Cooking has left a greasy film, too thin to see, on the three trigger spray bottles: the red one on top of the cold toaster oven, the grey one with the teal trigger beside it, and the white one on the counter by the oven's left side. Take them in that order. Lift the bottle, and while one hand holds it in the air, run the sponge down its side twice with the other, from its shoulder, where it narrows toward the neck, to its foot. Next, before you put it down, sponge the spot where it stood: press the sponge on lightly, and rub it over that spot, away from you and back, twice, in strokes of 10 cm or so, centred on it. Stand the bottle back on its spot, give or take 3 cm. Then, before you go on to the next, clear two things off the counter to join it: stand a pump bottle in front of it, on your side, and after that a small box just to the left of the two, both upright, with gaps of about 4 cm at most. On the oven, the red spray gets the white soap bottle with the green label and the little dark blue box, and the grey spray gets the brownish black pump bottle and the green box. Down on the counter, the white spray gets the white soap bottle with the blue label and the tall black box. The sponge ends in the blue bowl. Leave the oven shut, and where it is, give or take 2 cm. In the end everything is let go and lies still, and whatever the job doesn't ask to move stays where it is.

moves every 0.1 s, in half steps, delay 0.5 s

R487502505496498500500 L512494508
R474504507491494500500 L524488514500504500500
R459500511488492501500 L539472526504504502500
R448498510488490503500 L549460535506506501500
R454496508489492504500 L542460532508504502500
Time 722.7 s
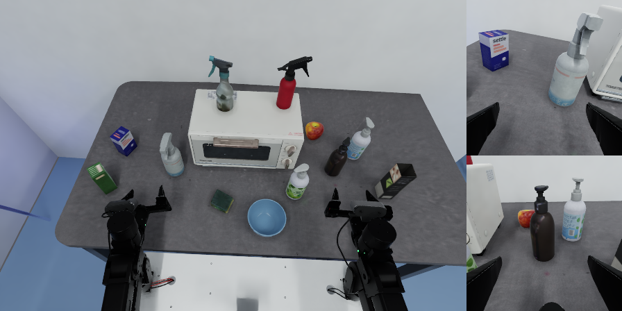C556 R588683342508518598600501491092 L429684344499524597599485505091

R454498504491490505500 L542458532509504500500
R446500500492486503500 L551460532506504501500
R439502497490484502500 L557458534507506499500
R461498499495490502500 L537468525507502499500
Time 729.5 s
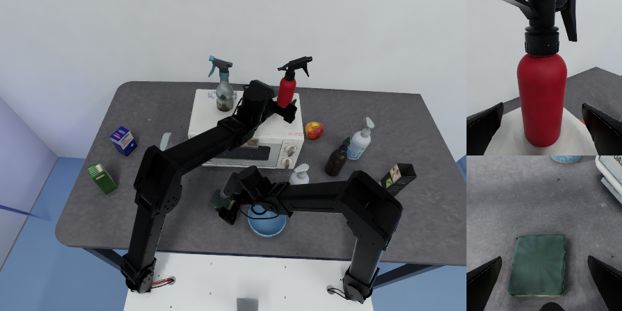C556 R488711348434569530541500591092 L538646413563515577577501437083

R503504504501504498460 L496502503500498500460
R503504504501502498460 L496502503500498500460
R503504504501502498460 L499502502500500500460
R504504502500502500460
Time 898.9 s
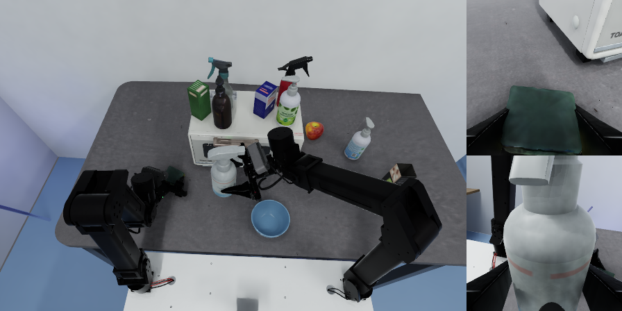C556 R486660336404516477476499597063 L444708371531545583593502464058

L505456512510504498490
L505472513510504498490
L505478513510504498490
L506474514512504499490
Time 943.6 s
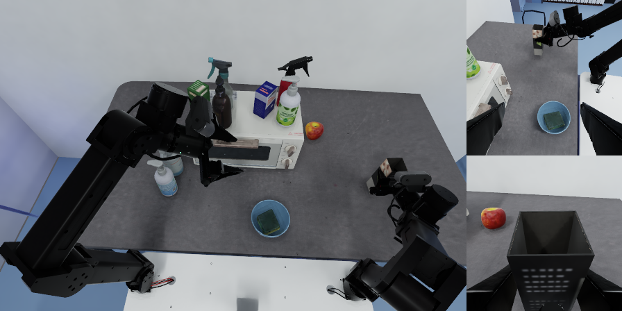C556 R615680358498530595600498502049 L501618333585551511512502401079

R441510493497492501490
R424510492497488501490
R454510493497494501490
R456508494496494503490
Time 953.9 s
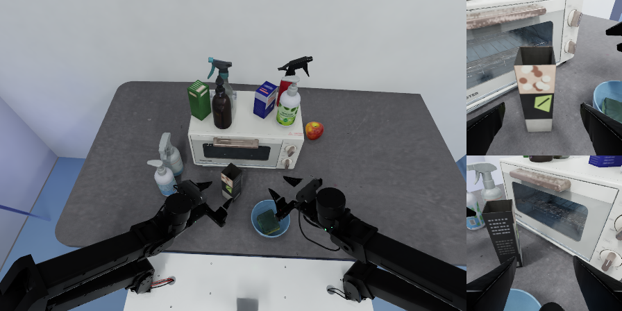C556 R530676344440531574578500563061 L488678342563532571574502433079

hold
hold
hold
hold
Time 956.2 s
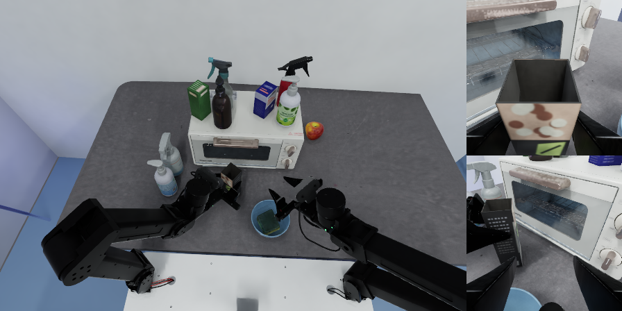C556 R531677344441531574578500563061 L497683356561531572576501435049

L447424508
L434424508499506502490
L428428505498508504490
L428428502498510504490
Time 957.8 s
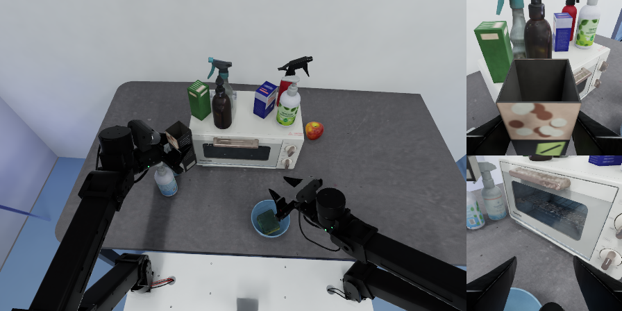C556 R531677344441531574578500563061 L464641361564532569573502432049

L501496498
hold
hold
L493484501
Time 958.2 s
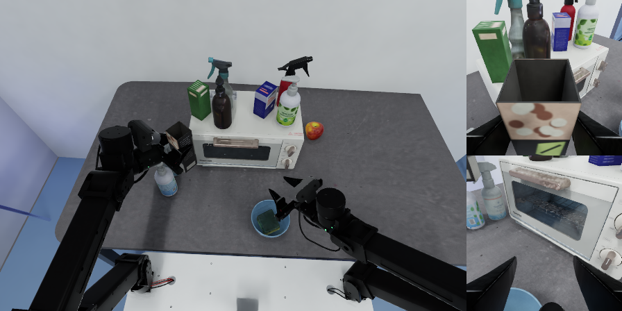C556 R531677344441531574578500563061 L464641360565532569572502431049

L486470502
L464454505500502500490
L447448508497504501490
L438460508497506501490
L437476505496506500490
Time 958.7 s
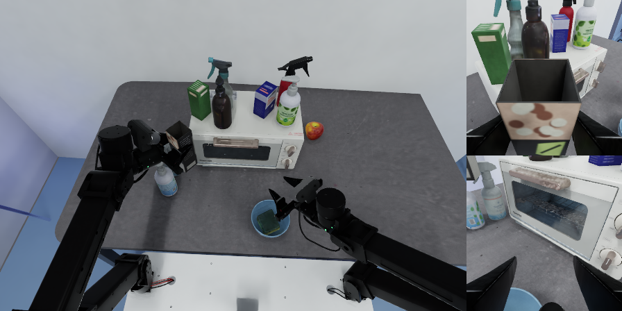C556 R531677344441531574578500563061 L464640360565531569572502431049

L437486505496506500490
L464494500497506501490
L463504502498506499490
L445506507
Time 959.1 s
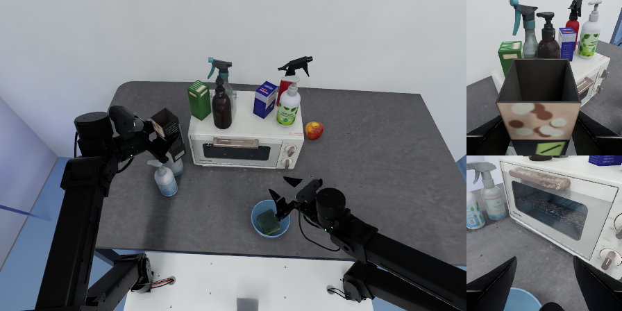C556 R531677344441531574578500563061 L454628363565530569572503431049

L431510513
L462508504
L470520503499506497490
L458530508499506497490
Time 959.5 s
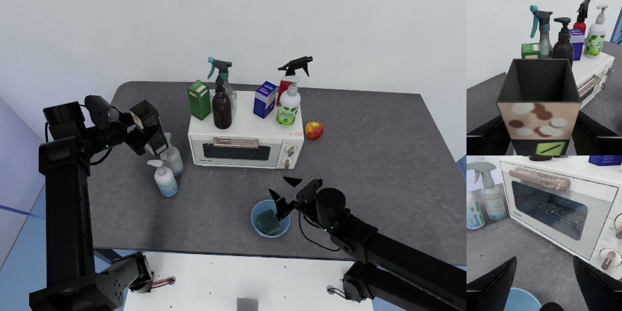C556 R531677344441531574578500563061 L444626364566531568571503429049

L444542515499506497490
L468528507499506497490
L482532505500506496490
L478544509501506494490
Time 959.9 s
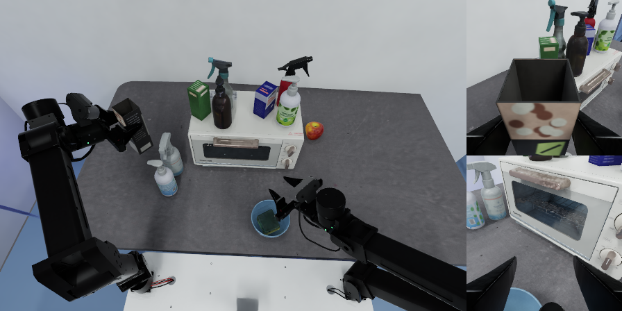C556 R531677344441531574578500563061 L433627367566532568571503429049

L468564515498504495490
L481542506
L493542505
L496558507
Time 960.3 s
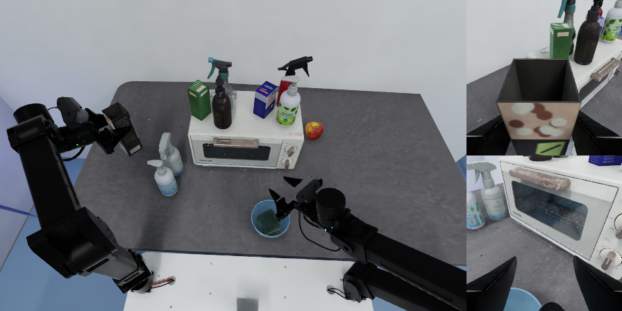C556 R531677344441531574578500563061 L424634370567533567569504428049

L493576510
L496546505
L509544500
L520558496500500496490
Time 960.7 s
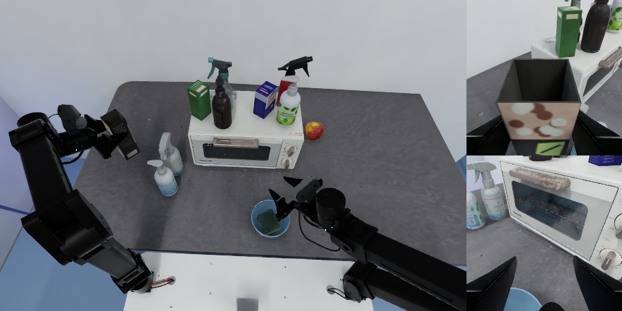C556 R531677344441531574578500563061 L419644372568533566569503427049

L523570498498498495490
L526566497500496496490
L529564496499494497490
L519538498
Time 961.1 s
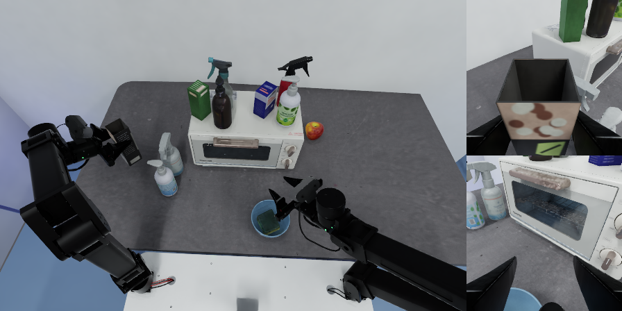C556 R531677344441531574578500563061 L418655373568533566568504427049

L512530499
L516536494500498496490
L516532494495498496490
L510528498
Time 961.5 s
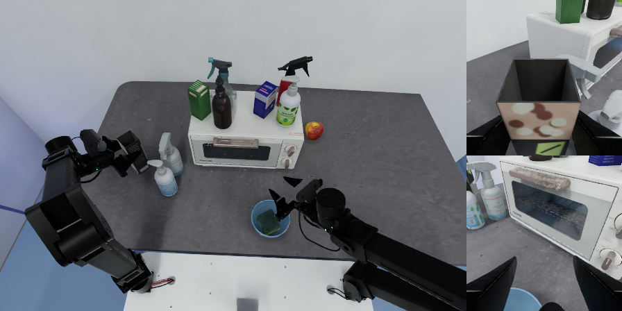C556 R531677344441531574578500563061 L424670372567532567570503429049

L506530496
L507536495
L506528496
L505522498
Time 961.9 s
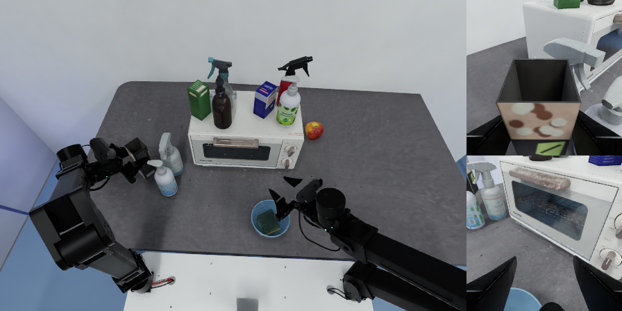C556 R531677344441531574578500563061 L426675372566532568571503430049

L506520496
L504522495
L504522495
L504522495
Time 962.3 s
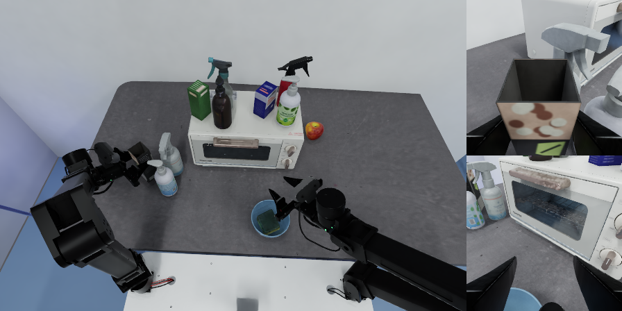C556 R531677344441531574578500563061 L426679372566532568571504430049

L504518495
L504512495
L504508495
L504506495
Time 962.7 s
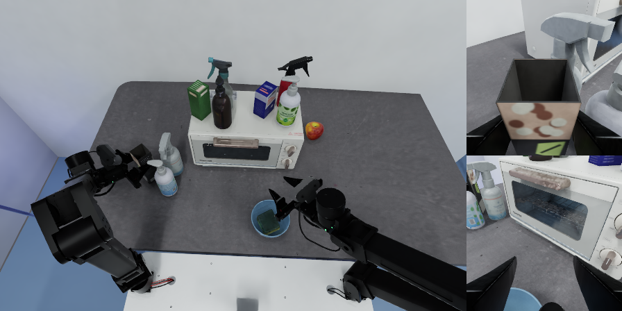C556 R531677344441531574578500563061 L426682372566532568571504430049

L504508495
L504508495
L504506495
L504506495
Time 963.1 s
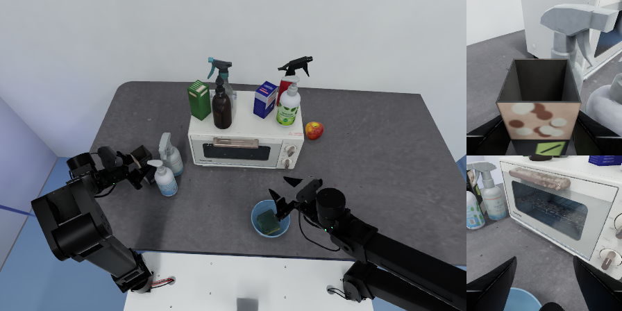C556 R531677344441531574578500563061 L426683372566532569571504430049

L504506497
L501504498
L501504498
L501504498
L501504498
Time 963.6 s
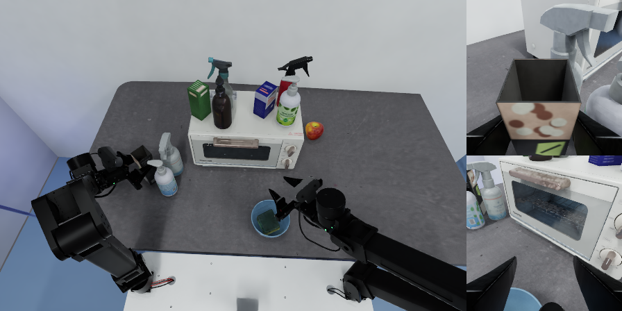C556 R531677344441531574578500563061 L426683372566531568571503430049

L501504498
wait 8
L501502498498498499514
L500502500500498500514
L497502501500498500511
L495484506508502502500
L496484509510502503500
L498488504508502502500
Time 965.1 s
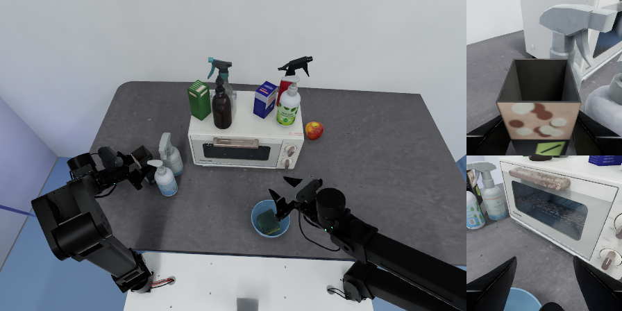C556 R531677344441531574578500563061 L427685371566532568572500430055

L499492502
L493492492
L485490486
L481490480
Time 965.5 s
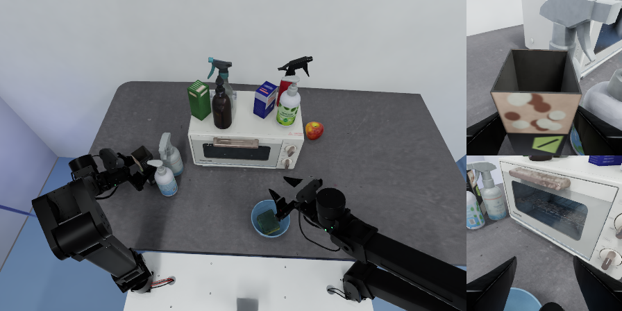C556 R531677344441531574578500563061 L427685371566533568572500430061

L480488477
L483490476
L484490474
L485488477
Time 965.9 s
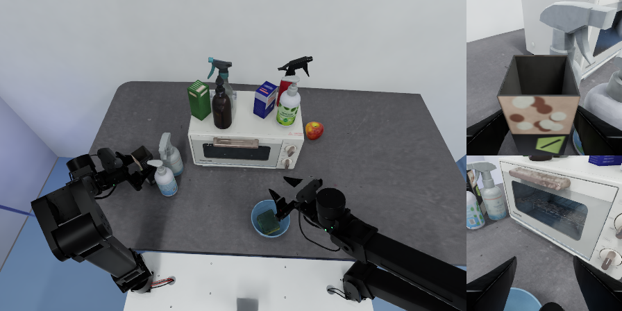C556 R531677344441531574578500563061 L425683370566532569572502431061

L485486477
L486484478
L488484479
L485480477
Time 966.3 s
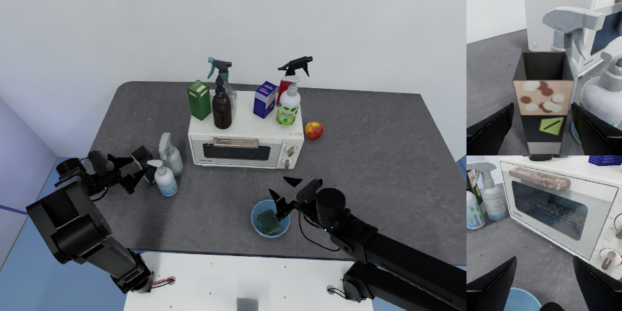C556 R531677344441531574578500563061 L420681365565532569572502431061

L482478473
L487480476
L493484479
L497490488
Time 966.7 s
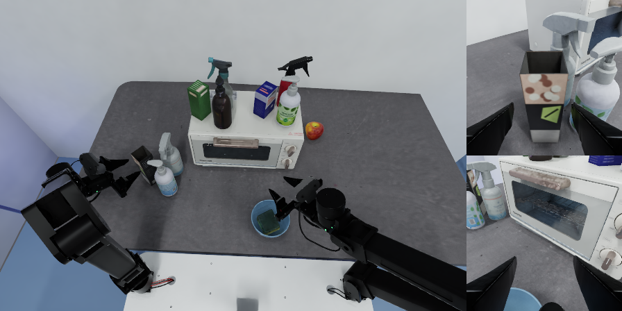C556 R531677344441531574578500563061 L417678362565532569572503431061

L502494492
L504498497
hold
hold
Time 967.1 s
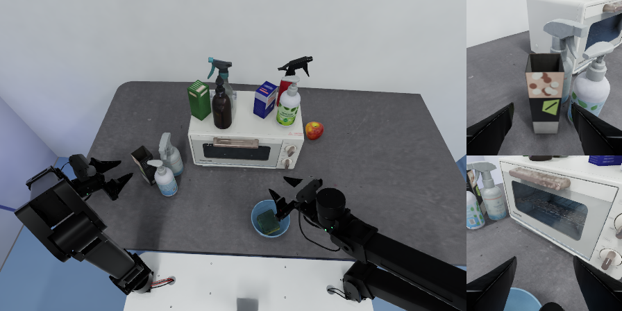C556 R531677344441531574578500563061 L413674358565532569572503430061

hold
hold
hold
hold
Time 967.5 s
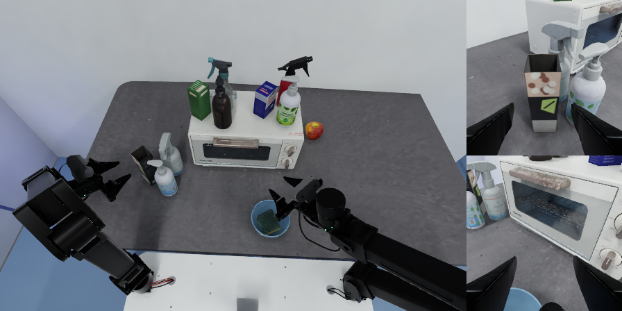C556 R531677344441531574578500563061 L413674358566532569571503430061

hold
hold
hold
hold
hold
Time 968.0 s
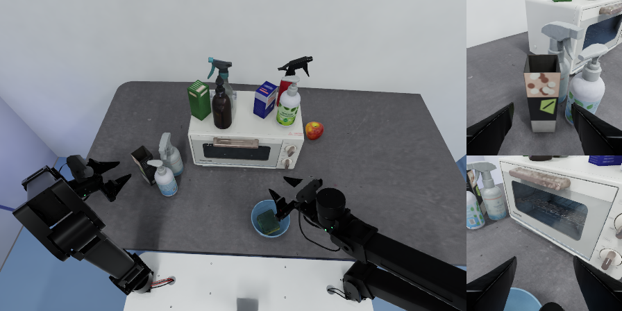C556 R531677344441531574578500563061 L414674358566531568571502430061

hold
hold
hold
hold
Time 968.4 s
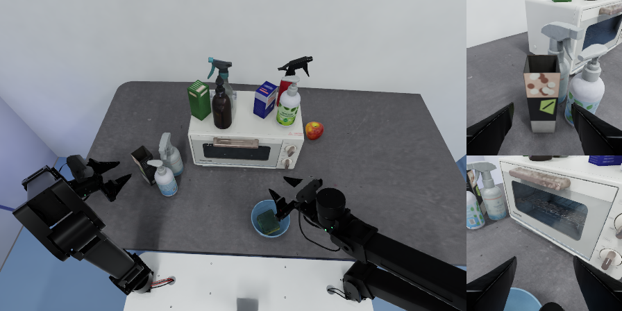C556 R531677344441531574578500563061 L414674358566531568571502430061

done
